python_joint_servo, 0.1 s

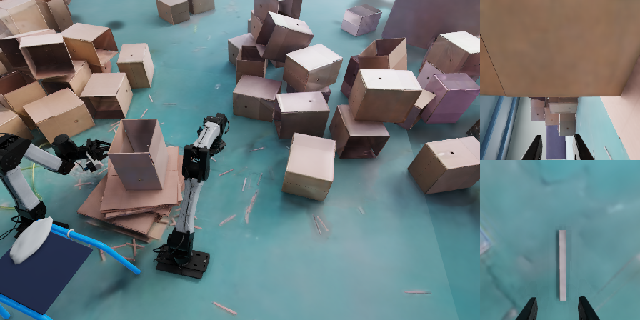R joints -1 147 138 -74 -12 -55, 524 -283 45, 12 21 -97, 82 -58 -3, 36. L joints -6 101 31 70 58 90, 358 131 172, 44 -90 0, 0 0 -100, 28. Camera -362 -605 1079, 64 13 -76, 20 -98 1
right.servo_j([-0.018, 2.571, 2.404, -1.287, -0.213, -0.966])
right.gripper.move(0.036)
left.servo_j([-0.096, 1.759, 0.543, 1.216, 1.019, 1.567])
left.gripper.move(0.028)

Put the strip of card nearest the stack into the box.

right.servo_j([-0.019, 2.555, 2.362, -1.252, -0.216, -0.973])
